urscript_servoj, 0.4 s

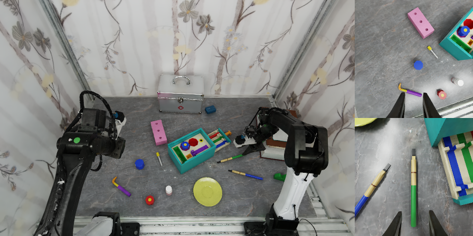R joints -6 116 83 -68 -28 -115, 337 -259 59, -14 49 -86, 96 28 0, 37. L joints -4 62 74 -71 10 12, 243 267 263, 49 -17 -85, -33 -94 0, 25. Camera -127 59 881, 63 -1 -78, -1 -100 0
servoj([-0.1036, 2.0256, 1.4570, -1.1788, -0.4815, -2.0081]) # right
rq_move(157) # right
servoj([-0.0670, 1.0859, 1.2907, -1.2351, 0.1692, 0.2085]) # left
rq_move(189) # left

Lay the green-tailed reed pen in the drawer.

servoj([-0.0706, 2.0407, 1.3855, -1.0821, -0.4836, -1.9676]) # right
rq_move(154) # right
